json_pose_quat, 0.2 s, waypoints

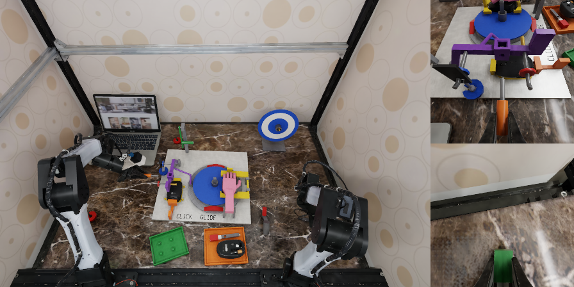R 196 -482 16, -13 -63 -76, -98 20 0, 20. L 364 228 96, -1 -79 -62, -100 5 -4, 12. Camera -135 -54 879, 65 0 -76, -1 -100 0
{"right": {"position": [0.196, -0.482, 0.016], "rotation": [0.268, 0.596, -0.726, 0.217], "gripper": 0.020}, "left": {"position": [0.364, 0.228, 0.096], "rotation": [0.304, 0.614, -0.658, 0.314], "gripper": 0.012}}

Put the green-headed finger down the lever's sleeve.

{"right": {"position": [0.205, -0.473, 0.054], "rotation": [0.264, 0.595, -0.727, 0.218], "gripper": 0.000}, "left": {"position": [0.364, 0.229, 0.096], "rotation": [0.301, 0.612, -0.659, 0.318], "gripper": 0.000}}
